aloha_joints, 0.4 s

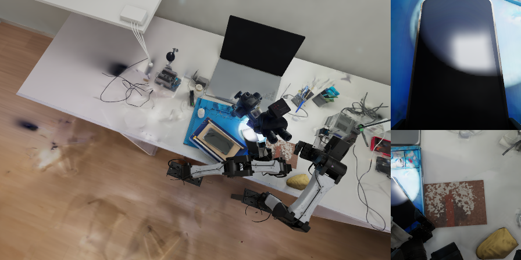R joints -13 78 98 -83 -6 -12, 281 -278 300, 47 0 -88, -1 -100 -1, 95. L joints -68 144 116 -79 -45 -111, 270 -117 27, 58 45 -68, 59 -81 -3, 85. Camera -64 145 1220, 27 10 -96, 34 -94 0
[-1.186, 2.506, 2.027, -1.374, -0.781, -1.929, 0.90, -0.235, 1.354, 1.707, -1.447, -0.110, -0.201, 1.00]

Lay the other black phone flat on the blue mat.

[-1.186, 2.498, 2.032, -1.358, -0.780, -1.929, 0.47, -0.235, 1.354, 1.707, -1.447, -0.110, -0.201, 1.00]
